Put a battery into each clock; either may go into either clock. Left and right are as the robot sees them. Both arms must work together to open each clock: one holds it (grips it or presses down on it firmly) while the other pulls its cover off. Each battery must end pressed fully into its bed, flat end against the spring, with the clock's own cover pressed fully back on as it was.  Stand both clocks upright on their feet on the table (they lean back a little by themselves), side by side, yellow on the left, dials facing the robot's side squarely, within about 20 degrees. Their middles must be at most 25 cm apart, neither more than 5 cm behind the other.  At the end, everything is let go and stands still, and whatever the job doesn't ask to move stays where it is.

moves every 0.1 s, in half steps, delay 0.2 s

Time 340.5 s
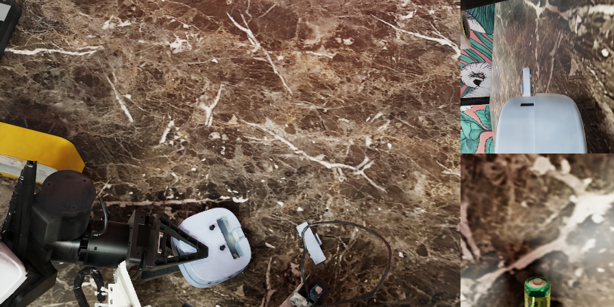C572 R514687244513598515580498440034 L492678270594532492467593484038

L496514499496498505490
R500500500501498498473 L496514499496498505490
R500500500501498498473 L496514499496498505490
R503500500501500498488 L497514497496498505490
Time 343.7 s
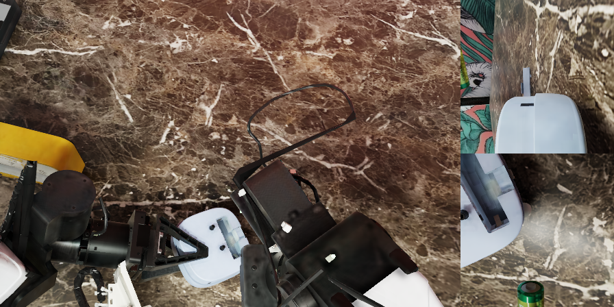C572 R512666264479598500598521507013 L492678270594532492467593484038

R460466537515464529490 L497514497496498505490
R463468534515470529490 L497514497496498505490
R464474530515472529490 L496514499496498505490
R467478527516472527490 L496514499496498505490
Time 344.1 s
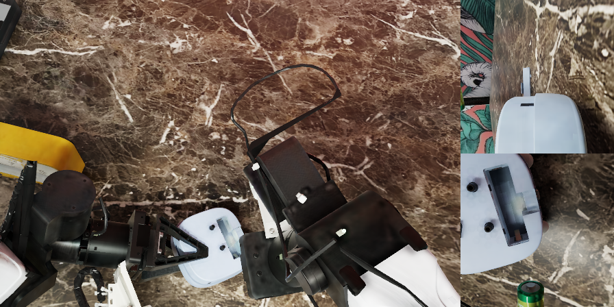C572 R510665268472596499593528523013 L492678270594532492467593484038

R468484525516472527490 L496514499496498505490
R468488523516472527490 L496514499496498505490
R470492519513474524490 L496514499496498505490
R473492511509480521490 L496514499496498505490
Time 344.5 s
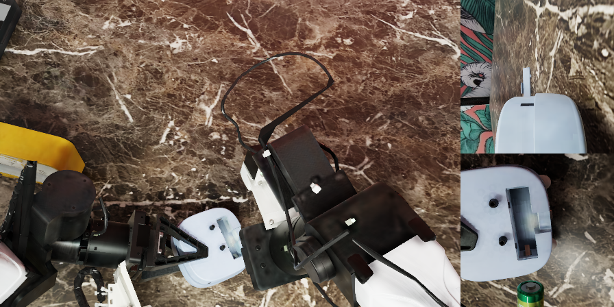C572 R509665271466594502589531532013 L492678270594532492467593484038

R476490506506486518490 L497514497496498505490
R477488502504490517490 L495514496496498505490
R479486500504492517490 L497514497496498505490
R479486500504492514490 L496514499496498505490
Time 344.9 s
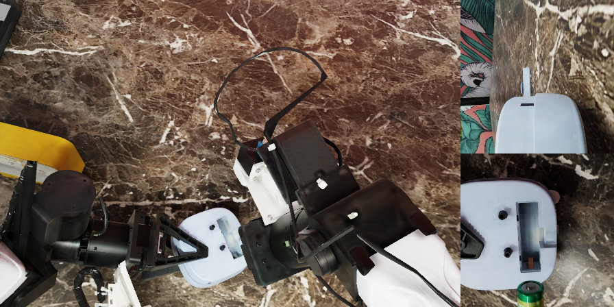C572 R508665272464593502587533538013 L492678270594532492467593484038

R480486502504494514490 L496514499495498506490
R480484502504494514490 L496514499496498505490
R480484502504494514490 L496514499496498505490
R480484502504494514490 L496514499496498505490
R480484502504494514490 L496514499496498505490
R480484502504494514490 L497514497496498505490
R483486501502494513490 L497514497496498505490
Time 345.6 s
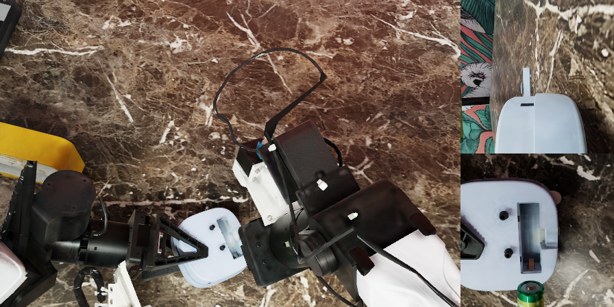C572 R508665272463593502586534538013 L492678270594532492467593484038

R487488500502496510490 L496514499496498505490
R493490499502498507490 L496514499496498505490
R497492500 L496514499496498505490
R497492500 L496514499496498505490
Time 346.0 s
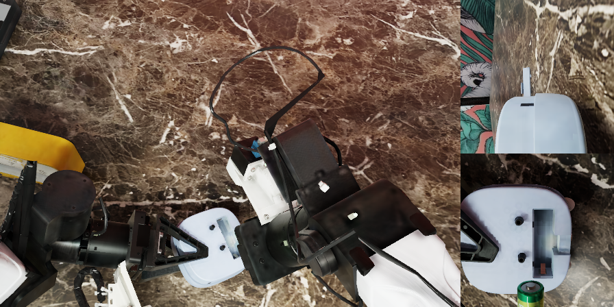C572 R506665272459591501584537540013 L492678270594532492467593484038

R497492500 L496514499496498505490
R499492502 L496514499496498505490
R500492500 L497514497496498505490
R500492500 L497514497496498505490
R500492500 L497514497496498505490
R500490500 L496514499496498505490
R500490500 L496514499496498505490
R500490500 L496514499496498505490
R500490500 L496514499496498505490
R483500517 L496514499496498505490
R471508531 L496514499496498505490
R469510534 L496514499496498505490
R474522533 L497514497496498505490
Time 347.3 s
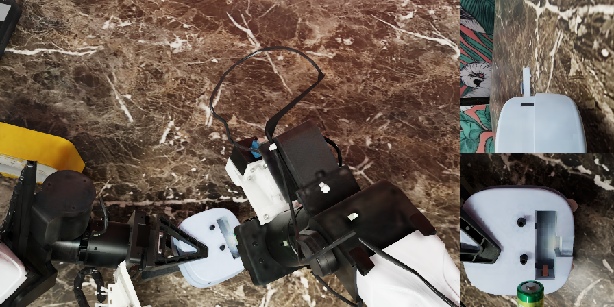C572 R505665273458591501583538540012 L492678270594532492467593484038

R481526523 L497514497496498505490
R483528517 L497514497496498505490
R485526511 L496514499496498505490
R490530505 L496514499496498505490
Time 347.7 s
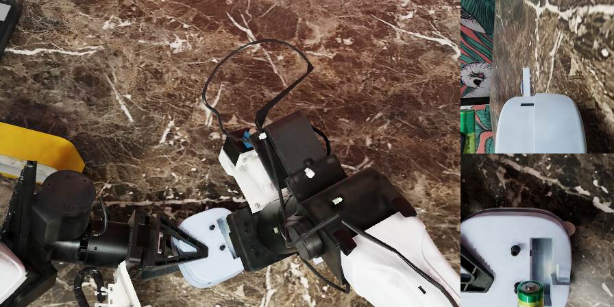C572 R503668277457590503583538541012 L492678270594532492467593484038

R492532501 L496514499496498505490
R493532499 L496514499496498505490
R493532499 L496514499496498505490
R493532499 L496514499496498505490
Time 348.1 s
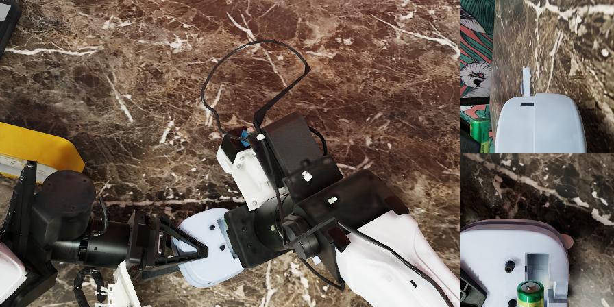C572 R502671278457590503583538541012 L492678270594532492467593484038

R493530499 L497514497496498505490
R494524498 L497514497496498505490
R494518498 L496514499496498505490
R494514498 L496514499496498505490
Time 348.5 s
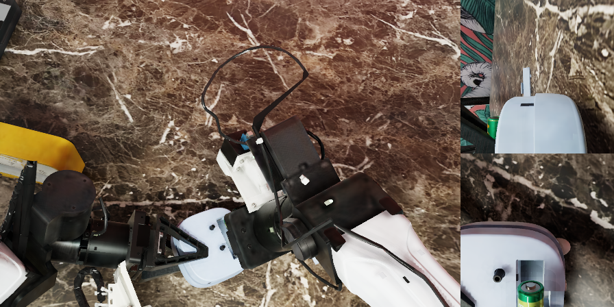C572 R502674278457590504583538541012 L492678270594532492467593484038

R494514498 L496514499496498505490
R495514496 L496514499496498505490
R495512496 L496514499496498505490
R495510496 L497514497496498505490
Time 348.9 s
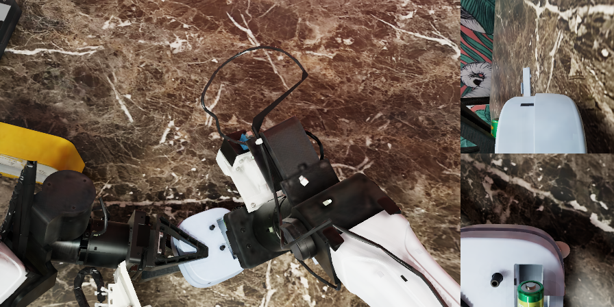C572 R502675278457590504583538541012 L492678270594532492467593484038

R495510496 L497514497496498505490
R495510496 L496514499496498505490
R497510495 L496514499496498505490
R497510495 L496514499496498505490
R498508496 L496514499496498505490
R497506497 L496514499496498505490
R497506497 L497514497496498505490
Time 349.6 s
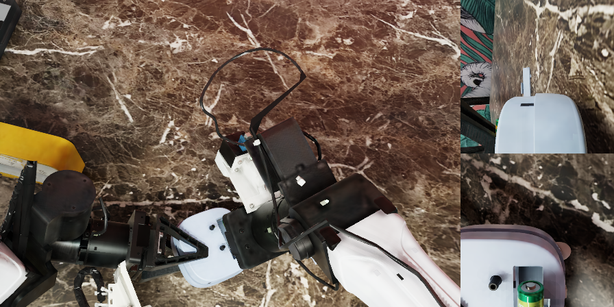C572 R502675278457590503583538541012 L492678270594532492467593484038

R497506497 L497514497496498505490
R498506499 L496514499496498505490
R498506499 L496514499496498505490
R498504499 L496514499496498505490
L496514499496498505490
L496514499496498505490
R498502499498500499514 L496514499496498505490
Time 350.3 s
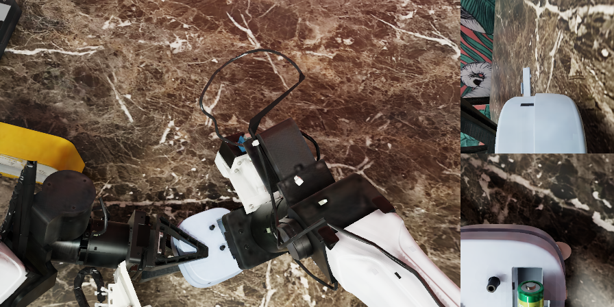C572 R502676278457590503583538540012 L492678270594532492467593484038

R500502500498500499510 L497514497496498505490
R500500500500500500507 L497514497496498505490
L497514497496498505490
L496514499496498505490
L496514499496498505490
